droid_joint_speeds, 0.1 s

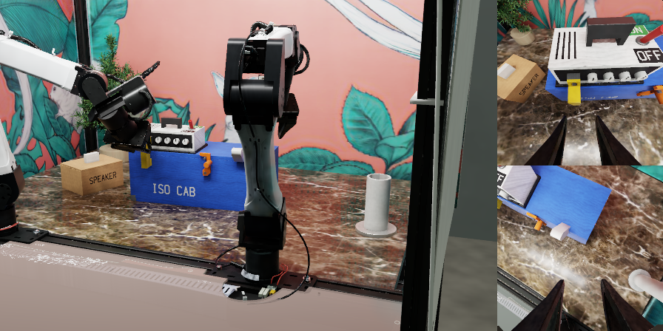R joints 9 68 74 -66 -11 -18, 266 -225 220, 40 26 -88, 51 -86 -2, 50. L joints -64 78 56 -39 -43 -51, 254 95 159, 75 4 -65, 4 -100 -1, 41. Camera -973 -642 518, 90 34 -27, 35 -94 0

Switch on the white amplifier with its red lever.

[0.38, 1.09, 1.00, -0.17, -0.58, -0.94, 0.54, -0.01, 0.03, 0.03, -0.02, 0.01, 0.01, 0.55]
